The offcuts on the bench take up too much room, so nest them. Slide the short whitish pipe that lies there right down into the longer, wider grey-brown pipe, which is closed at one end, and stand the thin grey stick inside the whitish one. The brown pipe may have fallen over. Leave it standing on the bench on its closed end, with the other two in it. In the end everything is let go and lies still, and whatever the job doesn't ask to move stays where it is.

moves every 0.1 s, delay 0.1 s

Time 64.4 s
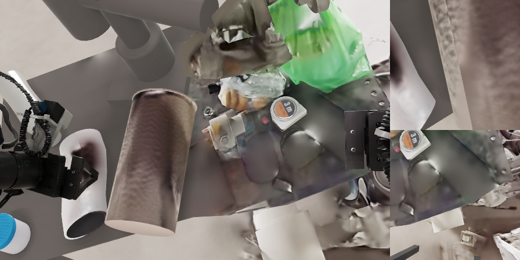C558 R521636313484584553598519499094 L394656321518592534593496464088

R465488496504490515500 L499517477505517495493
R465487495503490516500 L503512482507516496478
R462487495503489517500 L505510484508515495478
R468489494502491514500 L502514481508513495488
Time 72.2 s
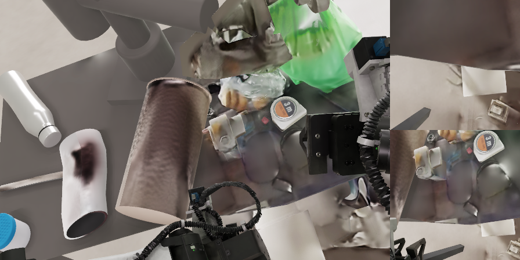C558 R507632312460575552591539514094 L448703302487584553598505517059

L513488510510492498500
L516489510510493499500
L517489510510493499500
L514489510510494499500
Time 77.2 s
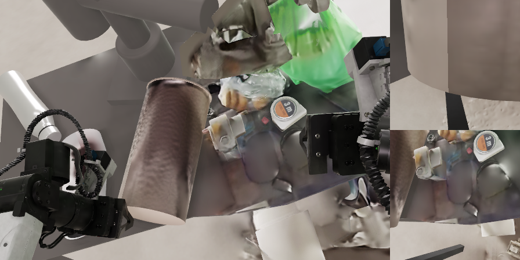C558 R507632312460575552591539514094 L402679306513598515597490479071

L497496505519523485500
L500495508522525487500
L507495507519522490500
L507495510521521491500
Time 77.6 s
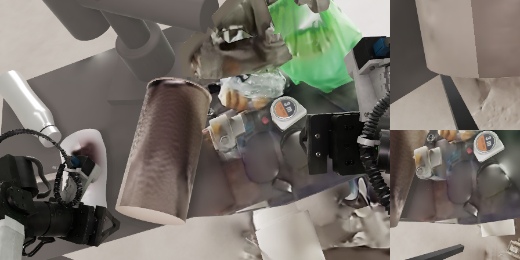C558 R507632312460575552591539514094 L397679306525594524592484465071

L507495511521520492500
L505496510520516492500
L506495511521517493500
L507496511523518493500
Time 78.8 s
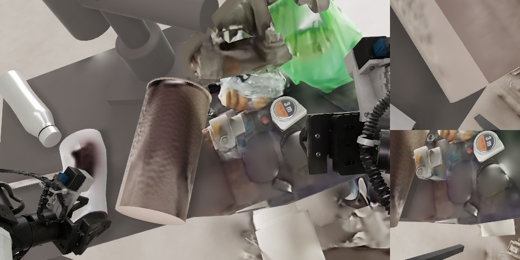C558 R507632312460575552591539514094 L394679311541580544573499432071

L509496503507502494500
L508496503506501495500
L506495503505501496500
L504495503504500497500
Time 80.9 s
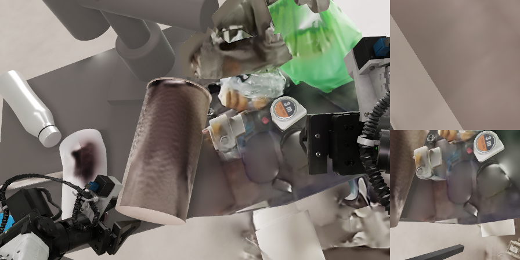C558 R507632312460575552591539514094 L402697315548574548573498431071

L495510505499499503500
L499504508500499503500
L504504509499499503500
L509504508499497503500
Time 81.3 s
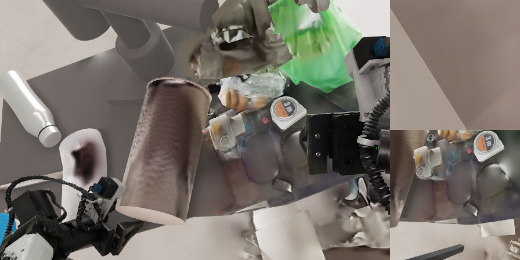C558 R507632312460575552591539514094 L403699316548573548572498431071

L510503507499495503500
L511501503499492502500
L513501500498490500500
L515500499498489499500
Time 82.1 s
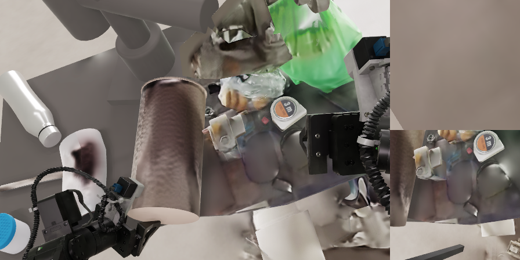C558 R507632312460575552591539514094 L411699314540575553580500440071

L506500502499494499500
L508500501500494500500
L509500500500494500500
L507499501500494500500
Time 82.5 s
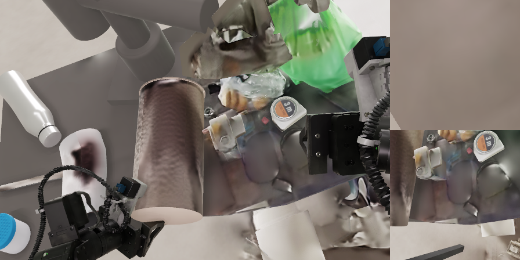C558 R507632312460575552591539514094 L413700313537576553582500443071

L503498503501495499500
L500498505501496500500
L500498505
L499497506
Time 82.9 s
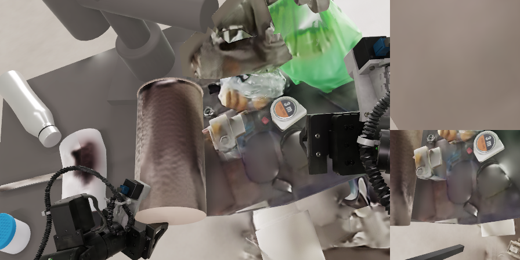C558 R507632312460575552591539514094 L414700313536576554584498445071

L499497506
L499497506
L499497505
L499497505
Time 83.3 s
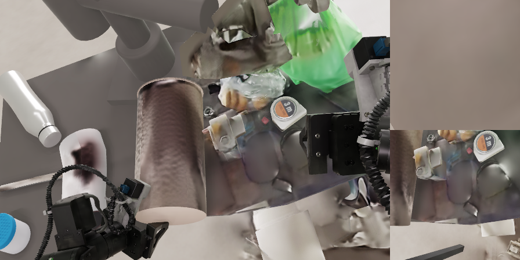C558 R507632312460575552591539514094 L414700313536576554585498447071

L499497505
L499497503
L499498502
hold
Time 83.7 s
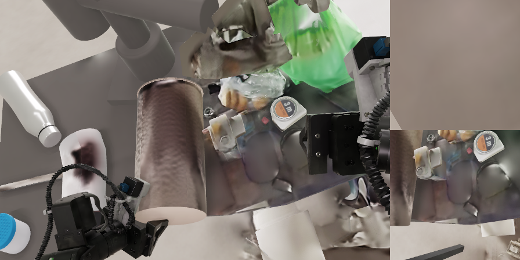C558 R507632312460575552591539514094 L414700314535576555585500447071

hold
L507499498500496500500
L515499494500491500500
L522499491500486499500
L524500490500483498500
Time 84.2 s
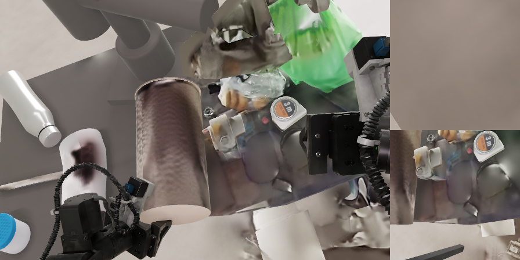C558 R507632312460575552591539514094 L419699312532576557585503448071

L515501494499480497500
L507501499499479498500
L501501502500479498500
L502501502500481499500
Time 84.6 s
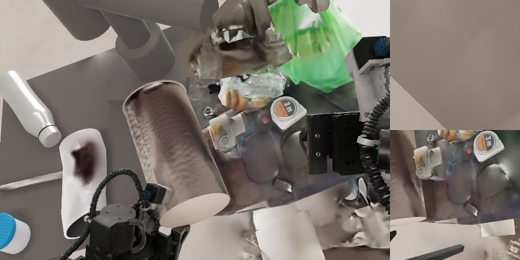C558 R507632312460575552591539514094 L426699309527575560591502458071

L509501500500480499500
L515499499501479499500
L519495501502477498500
L520488506505474496500
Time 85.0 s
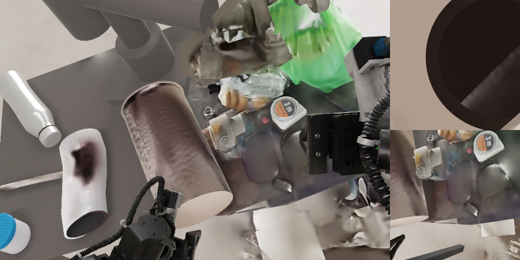C558 R507632312460575552591539514094 L432702305518578560595503467071

L519488507506474496500
L520488507506474496500
L519488507506475496500
L518489505505476497500
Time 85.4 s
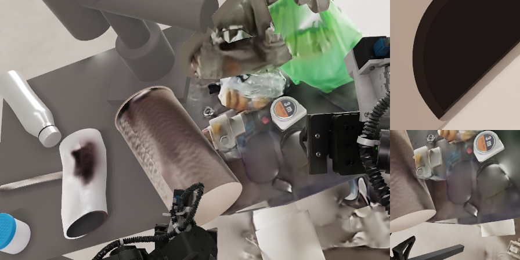C558 R507632312460575552591539514094 L440702305504578562599504487072

L518490505505478497500
L517489505506479497500
L510489506506484498500
L508489507506486500500
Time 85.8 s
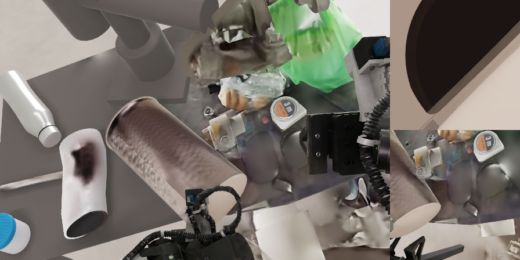C558 R507632312460575552591539514094 L447702304496578562600502505072

L506489507506487501500
L507490506506488503500
L503490506506491503500
L501490507506492503500
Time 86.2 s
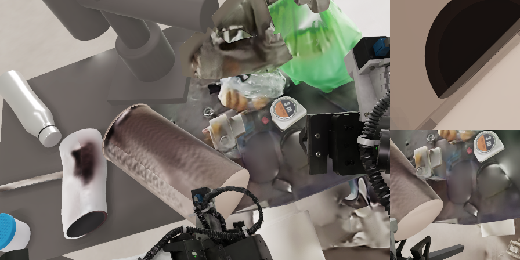C558 R507632312460575552591539514094 L451702304491579561599500515072

L499490507506492504500
L501490506506492505500
L503490505506492505500
L501490506506493505500
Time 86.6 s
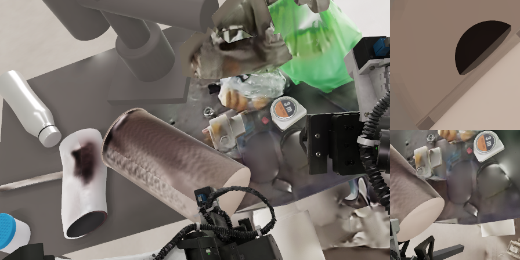C558 R507632312460575553591539514094 L454702304488579561598498522072

L497491506506495506500
L493491506506497506500
L491491506506498507500
L491491506505499507500
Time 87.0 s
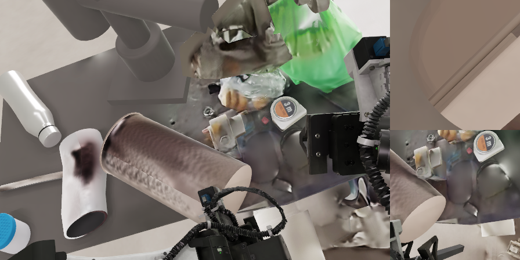C558 R507632312460575553591539514094 L455701304487578561597497525072

L491492506505499507500
L491492506505499508500
L491492506505500508500
L491492506505500507500
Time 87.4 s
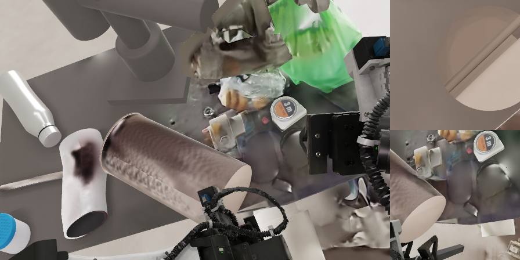C558 R507632312460575553591539514094 L455701304485578561596498526072

L492493506504500505500
L493494505504500504500
L495496504503500503500
L497497503502501502500
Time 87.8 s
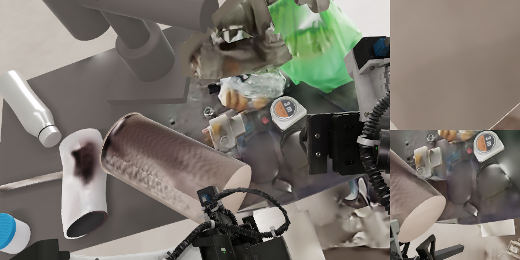C558 R507632312460575553591539514094 L453700305482576563597501526072

L499498502
hold
hold
hold
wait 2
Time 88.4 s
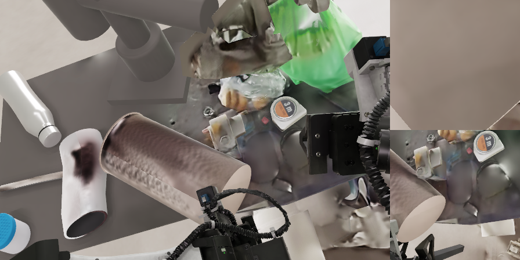C558 R507632312460575553591539514094 L453700305482575563597502526072

hold
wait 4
L502489493
L502479485
L501464481497499498500
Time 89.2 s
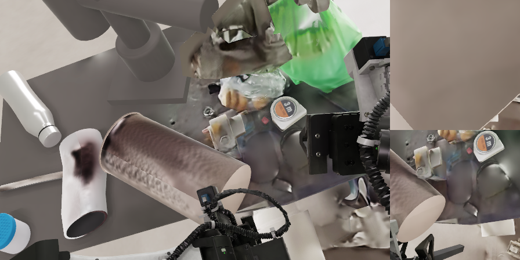C558 R507632312460575553591539514094 L453698304481574565597504524072

L501455477492498496500
L494454482482496496500
L485460486474496498500
L473471489466496501500
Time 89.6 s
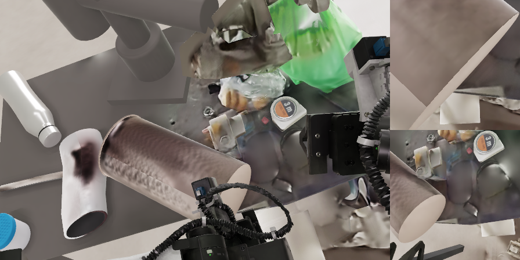C558 R507632312460575553591539514094 L458678304489575566597494523072

L466479491461496502500
L464488491458497500500
L466492490458497496500
L468498491459497492500
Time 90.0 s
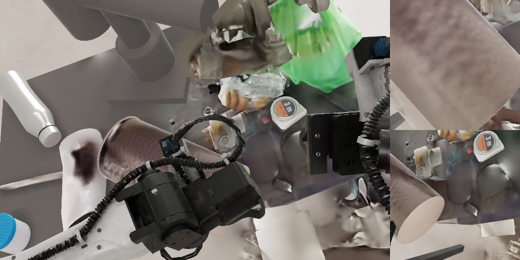C558 R507632312460575553591539514094 L447667313484587546594500533072

L472500491460497488500
L486505483467499488500
L491508485469499485493
L493511490468498483493
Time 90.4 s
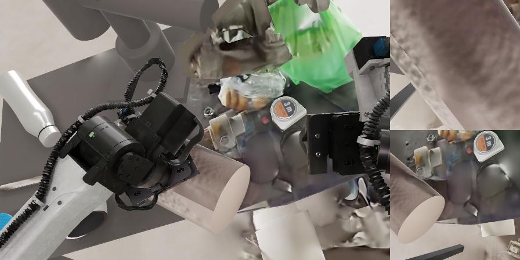C558 R507632312460575553591539514094 L435663318486595527592502539069

L497511492472496483500
L496510496475495480484
L498510497476495476484
L501508497478495477492
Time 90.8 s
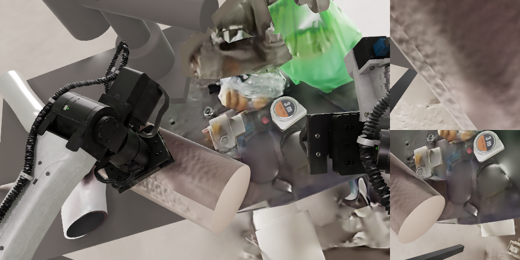C558 R507632312460575553591539514094 L426664324492599512589501546050

L500508502480493474500
L501508503482494471500
L505507502484494472500
L501506506486493471500
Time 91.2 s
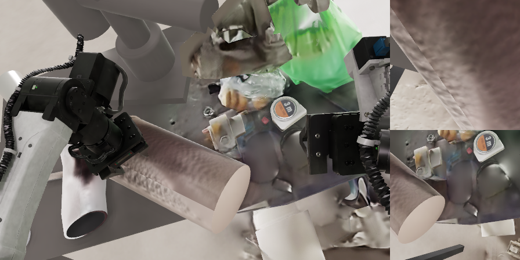C558 R507632312460575553591539514094 L415665330502600503583496555050

L502505508488493468500
L507504508490494469500
L502504510492492468500
L503503513495493466500
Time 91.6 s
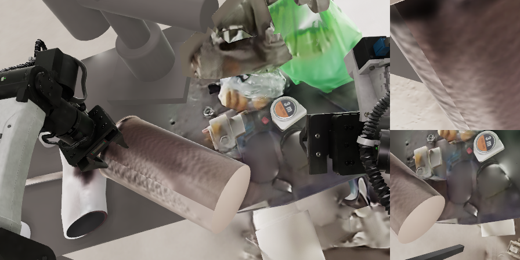C558 R507632312460575553591539514094 L406667335515599500578488561050

L507501512496493467500
L502501515498492466500
L502499518501492465500
L505497518502492466500
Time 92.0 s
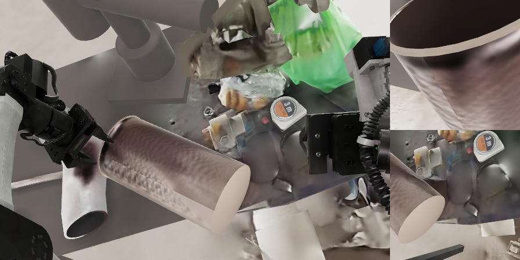C558 R507632312460575553591539514094 L397669340530595502571476566050

L502496520504491466500
L501495523507492464500
L505493521507492467500
L503493522509492467500
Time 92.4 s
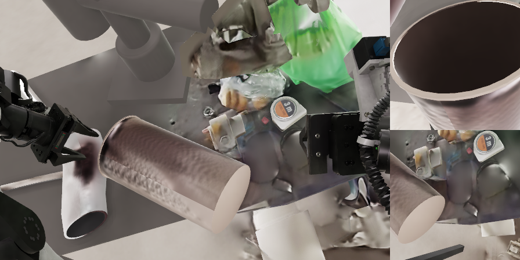C558 R507632312460575553591539514094 L388671345543590509562463570050

L505490523510493468500
L504489526512493468500
L507489521509493471500
L511489519509494472500
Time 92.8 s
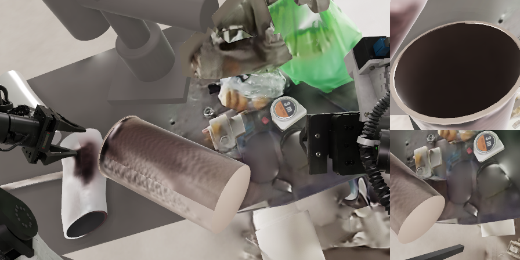C558 R507632312460575553591539514094 L382672348553583516554452569050

L513487519509494473500
L511487520509494474500
L510488519508493475500
L510488518508493475500
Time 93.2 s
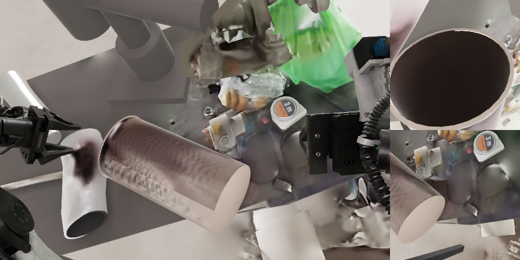C558 R507632312460575553591539514094 L380672351557579521551445567050

L510487518508493475500
L509487518508494476500
L509487519508494476500
L512487517507494477500
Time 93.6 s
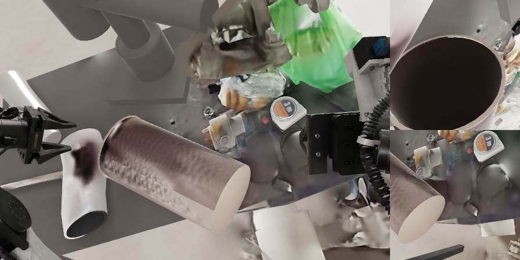C558 R507632312460575553591539514094 L377672352560576525548441565050

L514487514505494478500
L515487513505494478500
L515488512504494479500
L515488512504494479500
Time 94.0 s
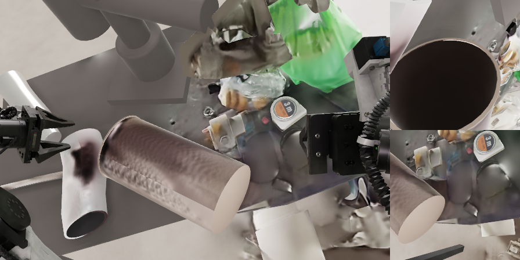C558 R507632312460575553591539514094 L377671353561574526546439564050

L515488512504494479500
L515488511504495480500
L514487510504495482500
L514485508504496485500
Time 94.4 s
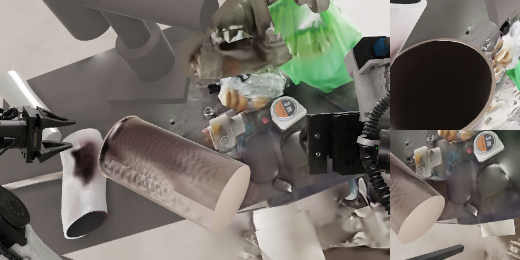C558 R507632312460575553591539514094 L378672354566570527541436565050

L512485507504497487500
L510487505503497490500
L508490505503498492500
L505492504503499494500
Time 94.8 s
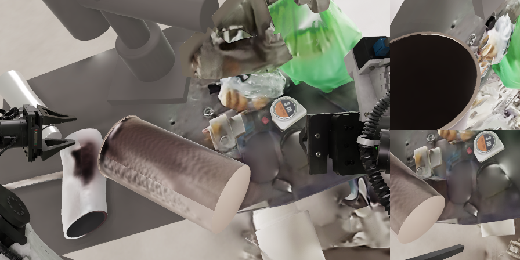C558 R507632312460575553591539514094 L380670355570565530534432565050

L504495503502499496500
L502497502
hold
hold
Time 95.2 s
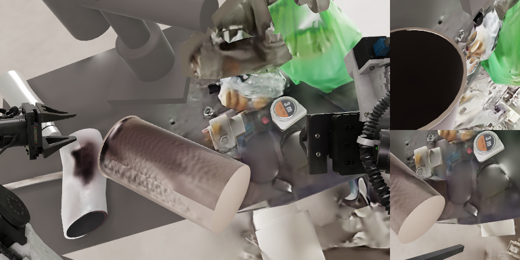C558 R507632312460575553591539514094 L381668356573561532531430565050

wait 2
L511509505499504499500
L522517509498508496500
L531523513497511494500
L537525515497514493500
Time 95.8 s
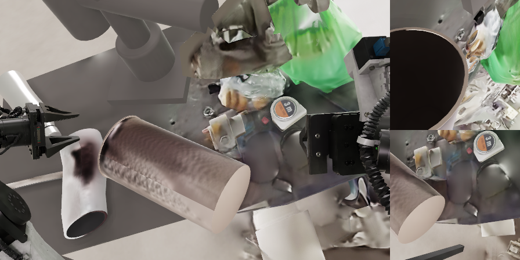C558 R507632312460575553591539514094 L384673357576559527530431566050

L537522515498514494500
L533518514500512494500
L530514511500511495500
L527513509500510496500
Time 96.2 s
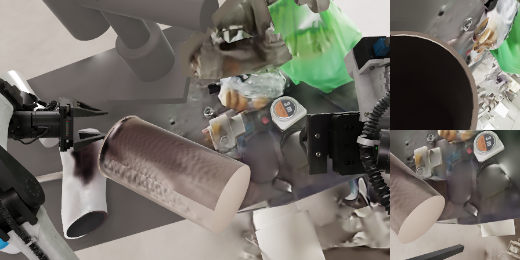C558 R507632312460575553591539514094 L395681362583554514533432565050

L525512508499509496500
L524511506499508496500
L523510503498506497500
L522509501498505498500
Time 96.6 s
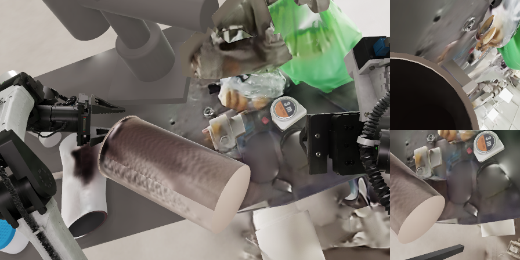C558 R507632312460575553591539514094 L401687365585552508536432564050

L517505501499504499500
L515507501
L513509502
L513511502
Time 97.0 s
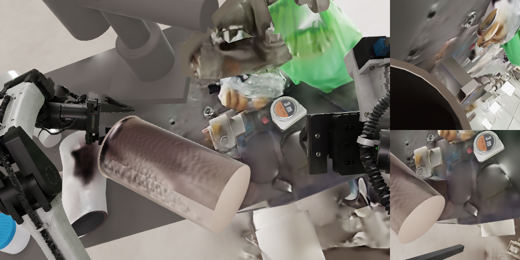C558 R507632312460575553591539514094 L405687365586551505537432564050

L511510502
L511509503
L510507504
L511507504502501500500
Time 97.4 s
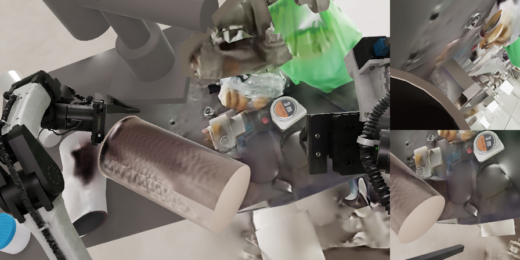C558 R507632312460575553591539514094 L407689365586551504536433565050

L512507504
L510506503
L508504503
L506503502503502500500
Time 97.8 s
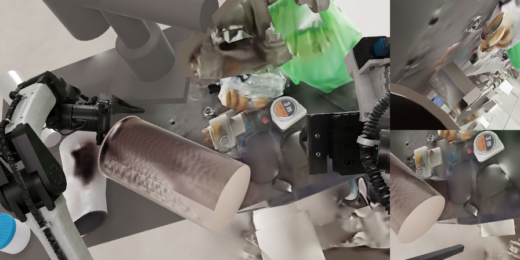C558 R507632312460575553591539514094 L409691365586550504536433565050

L505502502503502500460
L505502502502502500460
L505502502502502501470
L503506500502503503483
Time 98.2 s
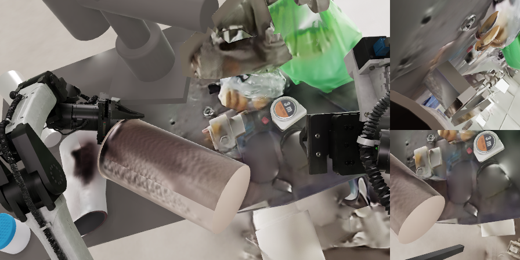C558 R507632312460575553591539514094 L410690366587549504534433566016

L503506501503503502484
L503507502504503502485
L504508502505503502490
L504508503505503502490
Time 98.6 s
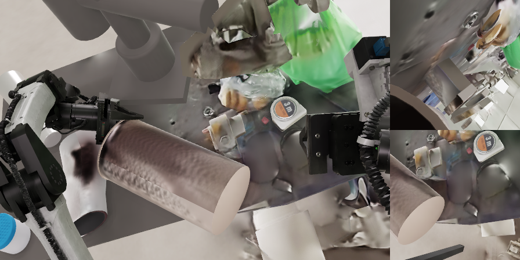C558 R507632312460575553591539514094 L410689365587549504534434567015

L504508503505503502490
L504508503505503502490
L504509504506503502490
L504509504506503502490
L504509504506503502490
L504509504506503502490
L504509504506503502490
L504509504506503502490
L504509504506503502490
L504509504506503502490
L504509504506503502490
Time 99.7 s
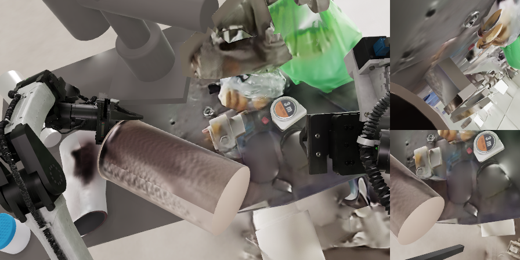C558 R507632312460575553591539514094 L409689365587550504534435568014

L504509504506503502490
L503496502507502505490
L502483500508501509490
L502470499510501512490
L500457498511500516490
L500445497514500519490
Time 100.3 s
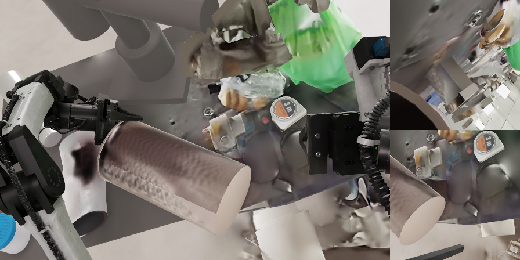C558 R507632312460575553591539514094 L410686364583555503539437567013

L498439497515498520490
L497438496515497521490
L497440496514496521490
L498442496514496522490
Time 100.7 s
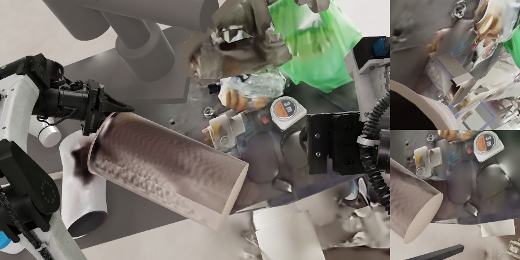C558 R507632312460575553591539514094 L410672362572569510551438560012

L498442495515496522490
L498443495515496523490
L497444494516496523490
L497447494516496523490
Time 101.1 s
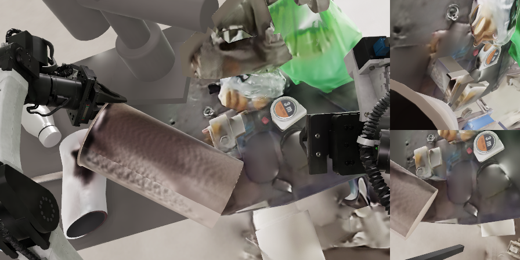C558 R507632312460575553591539514094 L412660361558580518562443554012

L497449493516496523490
L498452494517495524490
L498454494517495525490
L499457495518495525490
